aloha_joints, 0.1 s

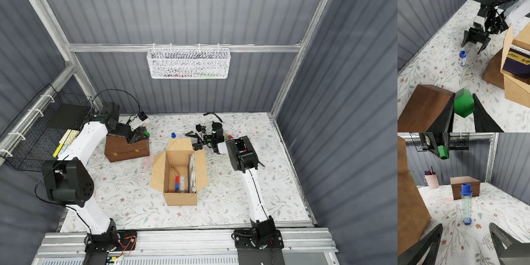R joints 17 147 91 45 -73 -9, 480 5 66, 2 100 -5, 100 -2 -4, 83. L joints -2 102 91 -53 38 52, 417 196 202, 33 -62 -71, -88 -47 0, 26. Camera -128 -49 877, 64 -1 -77, -2 -100 0
[-0.043, 1.781, 1.586, -0.922, 0.664, 0.901, 0.29, 0.299, 2.570, 1.580, 0.781, -1.266, -0.162, 0.90]

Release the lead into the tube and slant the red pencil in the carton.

[-0.043, 1.781, 1.586, -0.922, 0.665, 0.901, 0.00, 0.239, 2.387, 1.567, 0.102, -1.147, -0.533, 0.91]
